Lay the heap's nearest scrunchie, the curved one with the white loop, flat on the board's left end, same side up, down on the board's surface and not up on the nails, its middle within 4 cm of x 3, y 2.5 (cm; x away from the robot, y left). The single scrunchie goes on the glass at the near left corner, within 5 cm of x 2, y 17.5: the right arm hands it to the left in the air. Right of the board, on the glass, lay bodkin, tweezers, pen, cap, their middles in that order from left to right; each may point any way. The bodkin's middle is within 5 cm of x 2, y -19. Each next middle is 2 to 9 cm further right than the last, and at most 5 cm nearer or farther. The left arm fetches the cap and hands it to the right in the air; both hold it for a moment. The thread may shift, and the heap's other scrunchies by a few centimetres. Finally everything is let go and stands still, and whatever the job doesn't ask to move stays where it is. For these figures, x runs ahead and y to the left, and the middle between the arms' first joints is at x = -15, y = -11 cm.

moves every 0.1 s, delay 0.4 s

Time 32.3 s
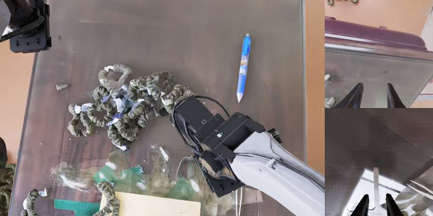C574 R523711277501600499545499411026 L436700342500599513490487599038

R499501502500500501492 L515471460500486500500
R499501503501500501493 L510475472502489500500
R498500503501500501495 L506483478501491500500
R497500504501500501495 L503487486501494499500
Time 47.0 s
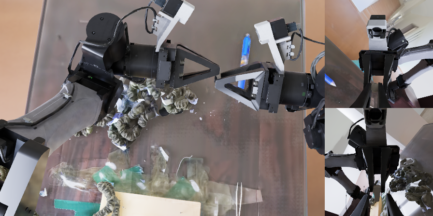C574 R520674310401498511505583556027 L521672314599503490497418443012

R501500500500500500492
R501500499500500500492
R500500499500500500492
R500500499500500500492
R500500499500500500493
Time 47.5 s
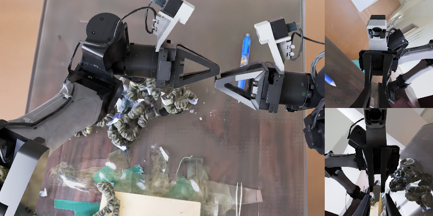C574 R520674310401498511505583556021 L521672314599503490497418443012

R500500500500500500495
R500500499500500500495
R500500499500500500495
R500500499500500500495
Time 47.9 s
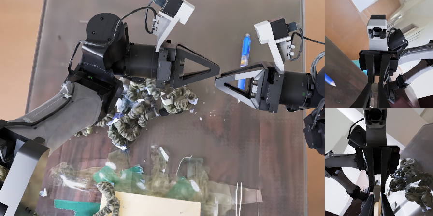C574 R520674310401498511505583556009 L521672314599503490497418443012

R500500499500500500506
hold
hold
hold
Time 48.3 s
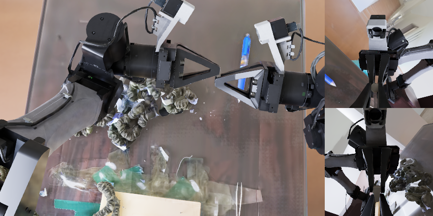C574 R520674310401498511505583556009 L521672314599503490496418443012

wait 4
L499500500499500500514
L499500501499500500514
L499500501500500500509
R500503500
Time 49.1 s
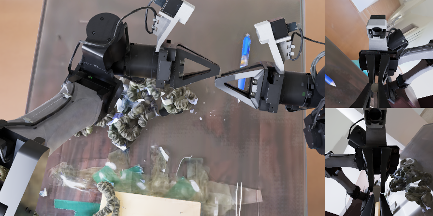C574 R520674310401498511505583556009 L521672314599503490497418443012

R500505500 L489500502
R500504500 L480499504
R509505497 L458498511500492500515
R518506494 L439497516500484500515
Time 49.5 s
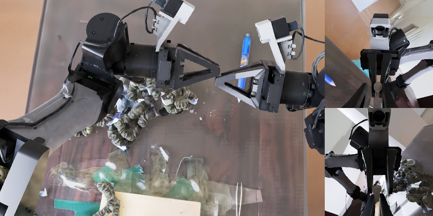C574 R520673310401498511505582557009 L521672314599503490497418443024

R528515476488509496500 L423495522501476500527
R536519461478518492500 L419491528503472499519
R534524447471524482500 L430490526504473499522
R530529448469527474500 L440492524504475499512
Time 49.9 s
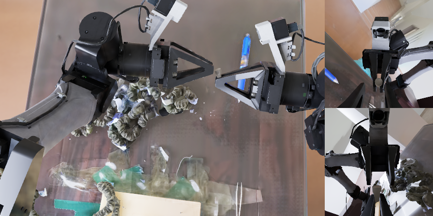C574 R521674310401499512505583555009 L512672316600504495501416445039

R530543447468527461500 L458496516503482500510
R534561440464526451500 L470498512503487500500
R536573432464522439500 L483499506503492500500
R540579420465518430500 L490500503502495500500
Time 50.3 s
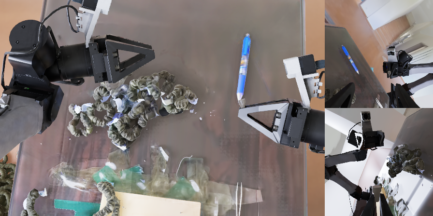C574 R532675294406514530525590536009 L488670324597504523516417447069

R546572421473512423500 L492500501502496500500
R552558431482508421500 L492499501503497500500
R553544451491505434500 L492500500503497500500
R551534466497506448500 L493500500502497500500
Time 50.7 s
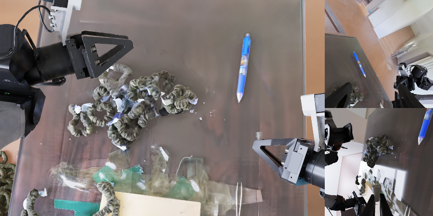C574 R537687278431560541568573507008 L483669326595504531520417449073

R542527483499508466500 L494499500502498500500
R531524492499508479500 L496498501
R521521495498507487500 L498498500
R514517496498506492500
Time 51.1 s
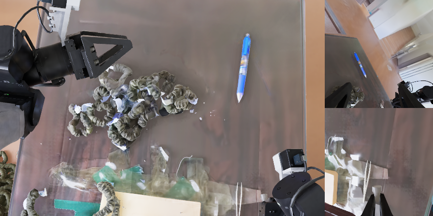C574 R545702258481593531598518506008 L482669326594504533521417449073

R507512499499505495500
R505511499500504497500
R504509499499503497500
R504507499499503497500
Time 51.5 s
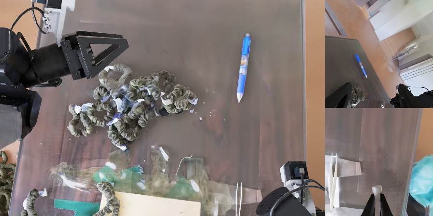C574 R552708256497595531600502503008 L481669326594503534522418448073

R503505499499503497500
R503505499499503497500
R504505498499503497500
R504505498499503497500
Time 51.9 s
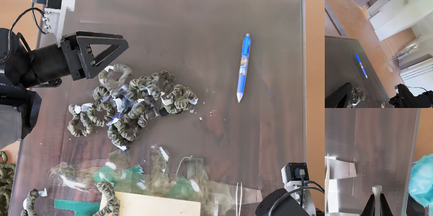C574 R552709256498595532600502502008 L481669326594503534522418448073

R503504498499503497500
R503503499
R502501499
hold
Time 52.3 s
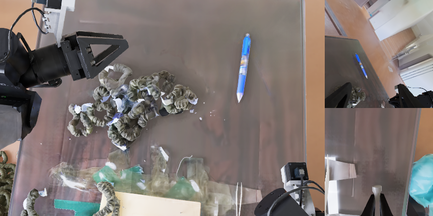C574 R552710256499595532600501501008 L481669326594503534522418447073

hold
hold
hold
R500499500499499500523
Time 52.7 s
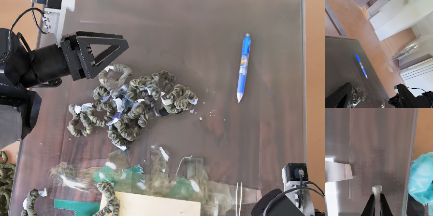C574 R553710256501595532600499499008 L481669326594503534522418447073

R499499500500499501523
R499499500500499501514
hold
R499489498
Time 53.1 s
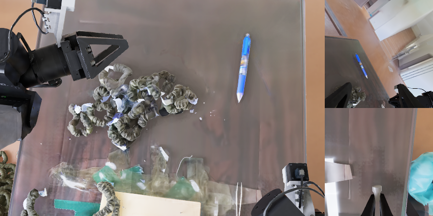C574 R553710256501595532600499499016 L481669326594503534522418447073

R499480497
R494470520497501502500
R488464544495502503500
R485473567493504503500
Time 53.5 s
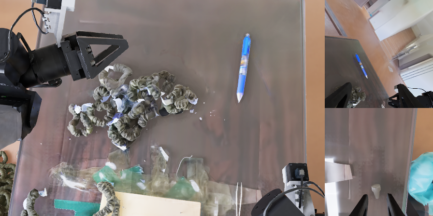C574 R553710256501595532600499499030 L481669326594503534522418447073

R484486573490502503500
R484495572488500503500
R482495573488499505500
R482493574489499506506
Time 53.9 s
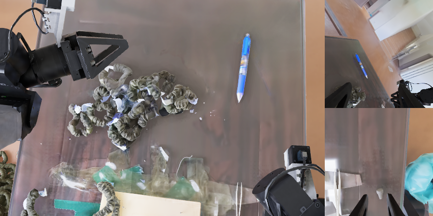C574 R550700269502595532600501492030 L481669326594503534522418447073

R483493573488500506506
R484496569487500505505
R485499565485501505500
R490504547485501504500
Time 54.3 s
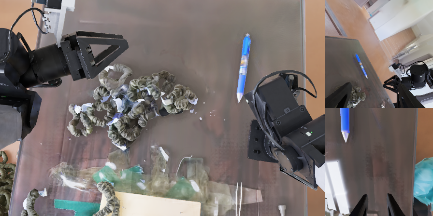C574 R545698297501597524599502487032 L481669326594503534522418447073

R494509531485500503500
R499515507485499502500
R500519496487499501500
R501518488488498501500
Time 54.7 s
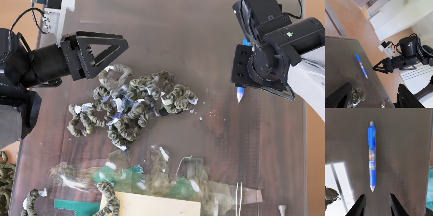C574 R538695327498598521599506484037 L481669326594503534522418447073

R501513490491499502500
R500509494494499503500
R499508495495499503500
R499508496495499503500
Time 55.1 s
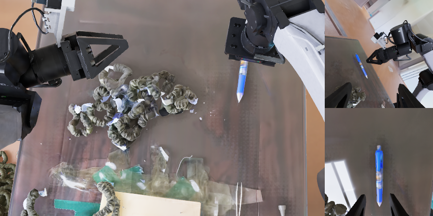C574 R538697331499599514598503483037 L481669326594503534522418447073

R500508496495499503500
R500507497496499502500
R500506498497499501500
R499503499
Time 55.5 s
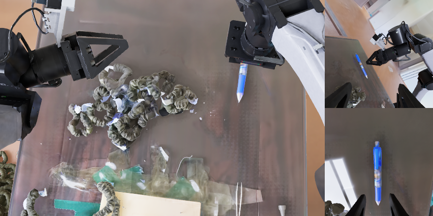C574 R538698330499599512598503483037 L481669326594503534522418447073

hold
hold
hold
hold
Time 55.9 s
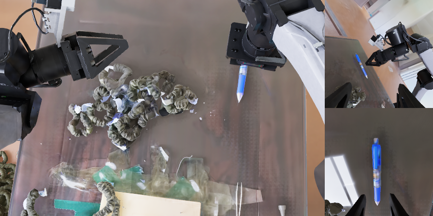C574 R538700330497600508599504483037 L481669326594503534522418447073

R500509501
R499518502
R499526503
R499530505
R498526507
R498522507
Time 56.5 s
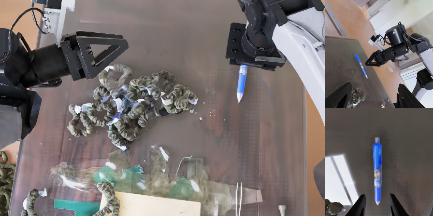C574 R538701329497600507599504484037 L481669326594503534522418447073

R498515506
R499511505
R499508504
R500508503
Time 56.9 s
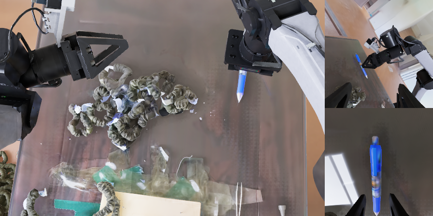C574 R538707329498600506599503484037 L481669326594503534522418447073

R500508502
R500508502
R500508501
R500505501
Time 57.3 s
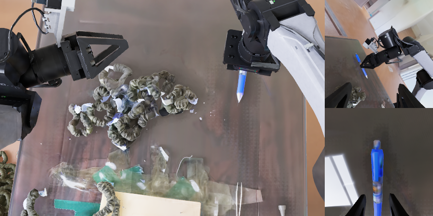C574 R538708330497600507599504484037 L481669326594503534522418447073

R500502501
hold
hold
hold
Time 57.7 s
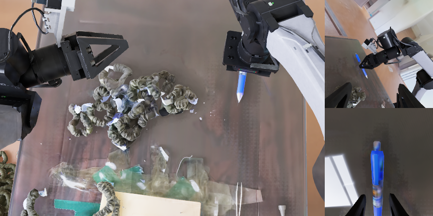C574 R538710330497600507599504484037 L481669326594503534522418447073

hold
R500500499500500500495
R500501499500500500495
R500501499500500500492
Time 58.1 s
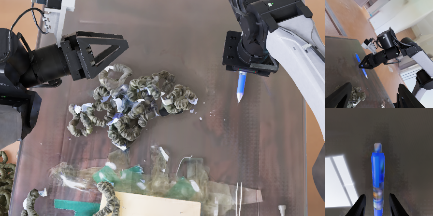C574 R538710331497600508599504484037 L481669326594503534522418447073

R500499501501500501492
R499498501501500501492
R500498501501500501492
R499498501501500500492
R498497500501500500492
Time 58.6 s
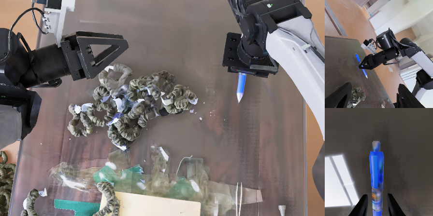C574 R538711330497600507599504484027 L481669326594503534522418447073

R498497500501500500492
R499497500501500501493
R499497500500500501494
R499498500500500500495
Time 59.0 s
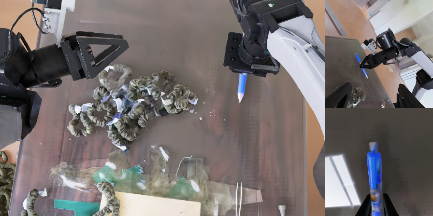C574 R538711330497600507599504483016 L481669326594503534522418447073

R499498500500500500506
R499497501
R500497501
R500497501
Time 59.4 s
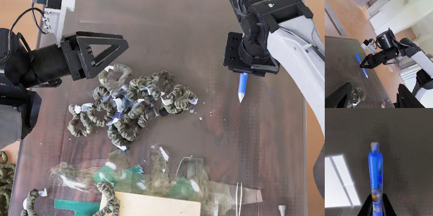C574 R538711330497600507599504483015 L481669326594503534522418447073

R500497501
R499498501
R499498501
R500497501
R500498502
R500498501
R499498501
R499498501
R500498501
R500498501
R500498501
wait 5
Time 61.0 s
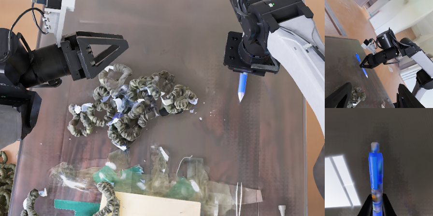C574 R538710331497600508599504483015 L481669326594503534522418447073

R501492497
R501483495
R502475473
R504469451500499500500
R504473429501498500500
R498475428506498502500
R494485430508498503500
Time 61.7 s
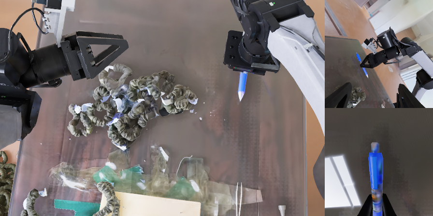C574 R539709330497600507599504483015 L481669326594503534522418447073

R494494432507499503500
R496499432506499503500
R498499431506500503500
R499499431506500503500
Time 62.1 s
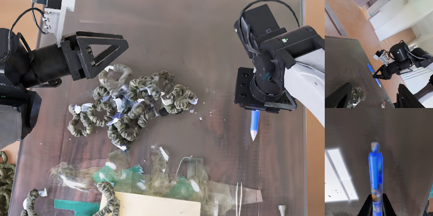C574 R542703302499600502599502487015 L481669326594503534522418447073

R499499432506501502500
R499505445505502502500
R501512456504503501500
R503517478504504500500
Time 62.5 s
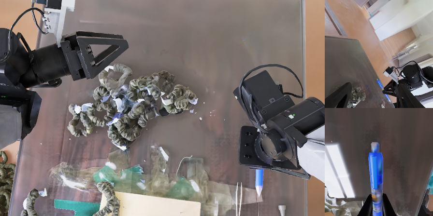C574 R542703277497600504600503492015 L481669326594503534522418447073

R502518492504504500500
R501514501504503500500
R501511503504502500500
R503511501503502499500
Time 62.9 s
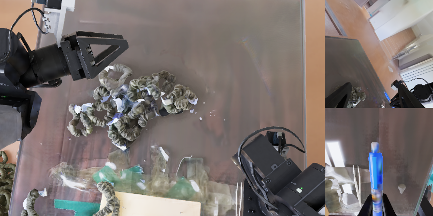C574 R542705260496600504600504493015 L481669326594503534522418447073

R505513499502502498500
R505512498501502498500
R505511498501501497500
R506510497501501497500
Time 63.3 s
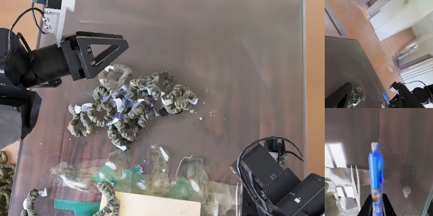C574 R541707260494600507599507492015 L481669326594503534522418447073

R507510497500501497500
R507509496500501497500
R506509497500501497500
R506507497500501497500
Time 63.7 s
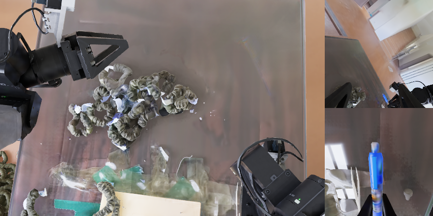C574 R541708261493599508599507492015 L481669326594503534522418447073

R504504499
R502502500
R501501501
hold
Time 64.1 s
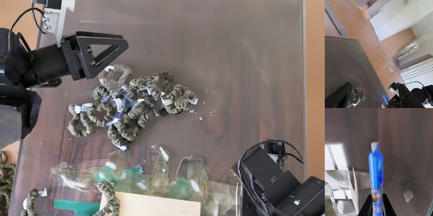C574 R542710260495600507599506491015 L481669326594503534522418447073

hold
hold
hold
R500500499500500500518
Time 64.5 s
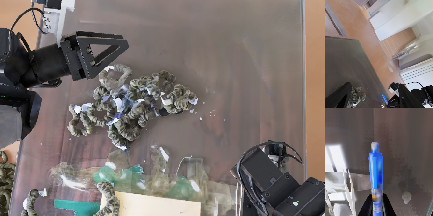C574 R542710260495600508599505491015 L481669326594503534522418447073

R500499499500500500518
R500491499500500500511
R501483498
R502466496500500500511
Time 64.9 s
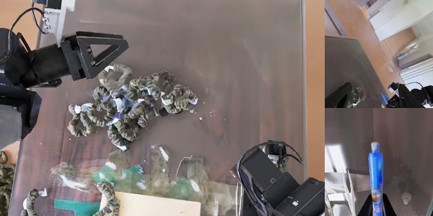C574 R543710260496600508599505491020 L481669326594503534522418447073

R502449496501500500511
R500439497502500501523
R503441495501500501518
R507453490498500499520
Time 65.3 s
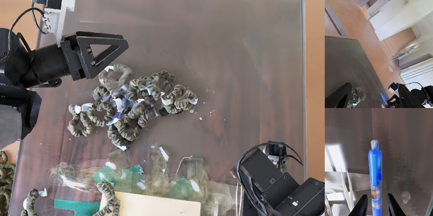C574 R543709259497600507600503491036 L481669326594503534522418447073

R509461488497500498511
R508470490498500498510
R506474491
R505480493
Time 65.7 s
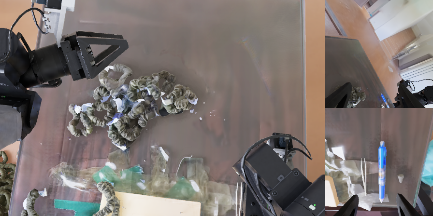C574 R542694260494599510599507491063 L481669326594503534522418447073

R503483496
R502485498
R501485499
R500485500
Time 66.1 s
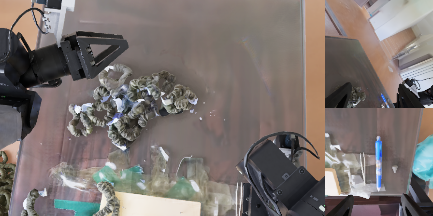C574 R543689258497600507600504491073 L481669326594503534522418447073

R500485500502500502500
R500487500
R501492499
R501498498
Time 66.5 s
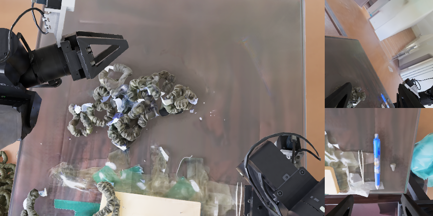C574 R543689258498600507600503491073 L481669326594503534522418447073

hold
hold
hold
hold
